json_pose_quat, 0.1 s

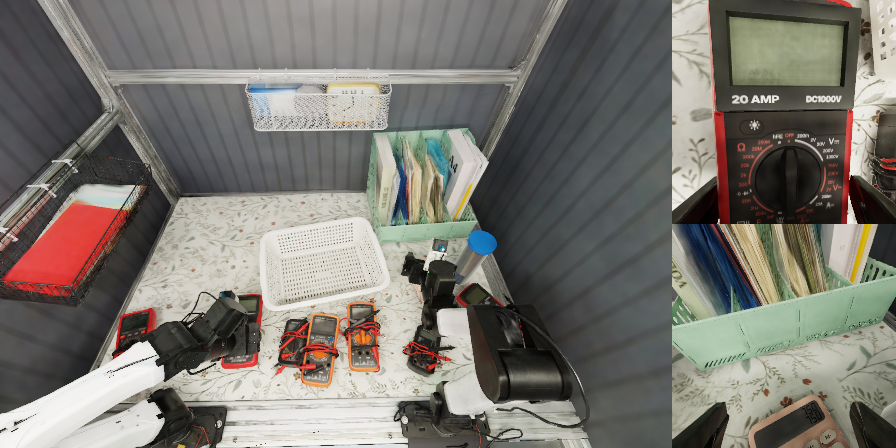R 390 -334 82, 92 -17 -36, -21 -98 -8, 87. L 176 188 56, 36 -10 -93, 6 -99 13, 87. Camera -52 -58 798, 63 -1 -77, -2 -100 0
{"right": {"position": [0.390, -0.334, 0.082], "rotation": [0.027, 0.819, -0.107, 0.564], "gripper": 0.087}, "left": {"position": [0.176, 0.188, 0.056], "rotation": [0.057, 0.981, 0.040, 0.182], "gripper": 0.087}}

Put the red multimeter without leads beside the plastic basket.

{"left": {"position": [0.248, 0.215, 0.074], "rotation": [0.083, 0.973, 0.026, 0.213], "gripper": 0.047}}
